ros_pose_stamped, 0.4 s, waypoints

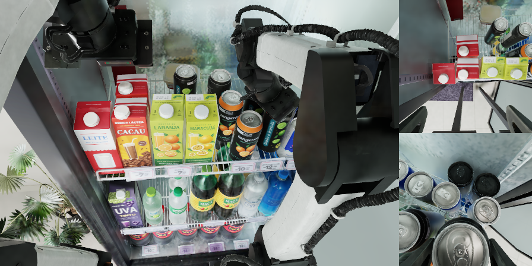R 338 -251 182, 20 -58 -79, -91 -41 6, 66. L 274 101 370, 50 -1 -87, -1 -100 1, 94. Camera -97 17 654, 61 -11 -79, -10 -99 6
right_pose: {position: {x: 0.3379, y: -0.2514, z: 0.1817}, orientation: {x: 0.799, y: -0.506, z: 0.255, w: 0.201}}
right_gripper: {position: 0.0656}
left_pose: {position: {x: 0.2740, y: 0.1007, z: 0.3699}, orientation: {x: 0.966, y: -0.006, z: 0.257, w: 0.005}}
left_gripper: {position: 0.0940}

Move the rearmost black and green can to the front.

right_pose: {position: {x: 0.3422, y: -0.2522, z: 0.1538}, orientation: {x: 0.792, y: -0.511, z: 0.275, w: 0.189}}
right_gripper: {position: 0.0458}
left_pose: {position: {x: 0.2739, y: 0.1008, z: 0.3699}, orientation: {x: 0.966, y: -0.007, z: 0.257, w: 0.004}}
